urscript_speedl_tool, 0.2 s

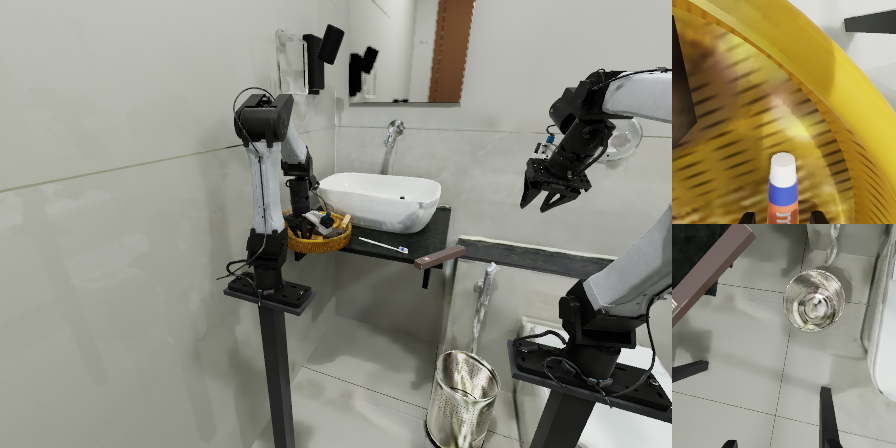R 426 204 613, -6 90 43, 96 17 -22, 39. L -99 403 857, 6 100 -4, -60 1 -80, 26. Camera 429, 0 38 93, 100 0 0

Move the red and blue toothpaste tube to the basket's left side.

speedl(in_tool([0.000, 0.000, 0.000, 0.00, 0.00, 0.00]), a=5) # right
rq_move(147) # right
speedl(in_tool([0.002, 0.002, 0.002, 0.00, 0.00, 0.00]), a=5) # left
rq_move(185) # left
